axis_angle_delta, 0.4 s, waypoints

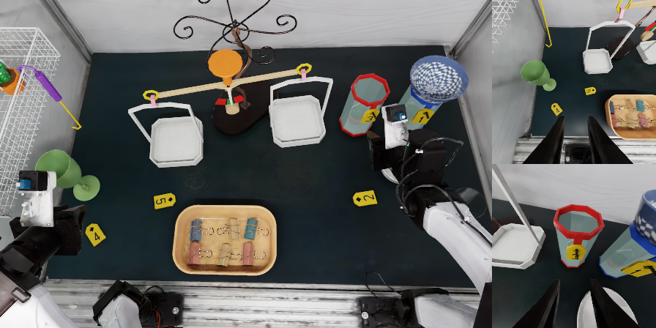R 394 -263 142, 86 13 -50, 20 -98 9, 40. L 167 366 279, 71 -1 -71, -1 -100 0, 30. Camera 9 0 876, 39 7 -92, 2 -100 -7

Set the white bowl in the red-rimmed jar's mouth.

right position: -5.0 -1.0 -1.8; rotation: -0.49 0.86 0.15 25.1; gripper: 4.0
left position: 0.0 0.0 0.0; gripper: 3.0
